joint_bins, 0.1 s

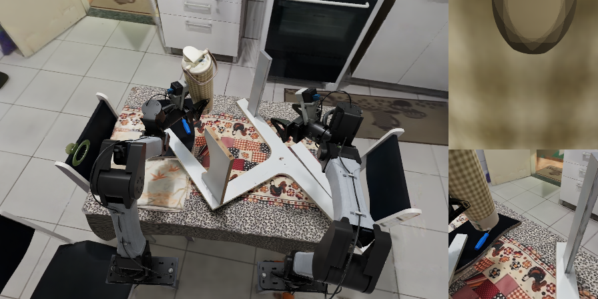R joints -11 81 63 -6 -51 -16, 413 -180 283, 71 65 -27, 66 -75 -6, 92. L joints -3 116 64 62 43 -4, 522 88 235, 68 -72 13, -72 -69 -5, 76. Camera -86 -3 891, 52 0 -86, 4 -100 2

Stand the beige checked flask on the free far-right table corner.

130 138 125 156 121 136 255 125 131 135 125 136 128 100
